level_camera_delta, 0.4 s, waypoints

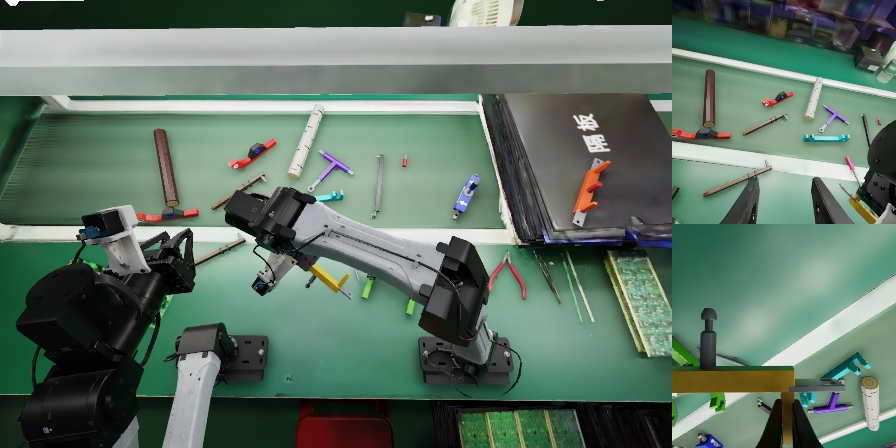R -81 628 205, 2 98 19, -77 -10 62, 8. L -263 459 168, 2 45 89, 98 -18 7, 39. Camera 773, -1 92 38, 100 2 0

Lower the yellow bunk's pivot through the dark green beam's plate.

R559465492536490479492 L449492506504473505501
